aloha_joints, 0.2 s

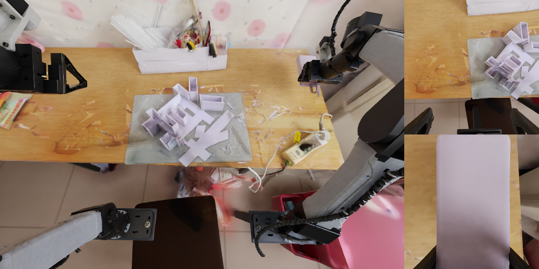R joints -18 124 103 -45 -5 -13, 493 -395 820, 41 -3 -91, -8 -100 0, 71. L joints 13 76 99 -85 8 12, 271 287 1046, 47 -3 -88, -3 -100 3, 92. Camera 56 -1 1291, 40 1 -92, 2 -100 -1
[0.223, 1.335, 1.721, -1.486, 0.139, 0.208, 0.99, -0.319, 2.169, 1.798, -0.791, -0.093, -0.218, 0.76]

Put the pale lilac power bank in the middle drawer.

[0.223, 1.335, 1.721, -1.486, 0.139, 0.208, 1.00, -0.319, 2.181, 1.801, -0.791, -0.093, -0.216, 0.31]
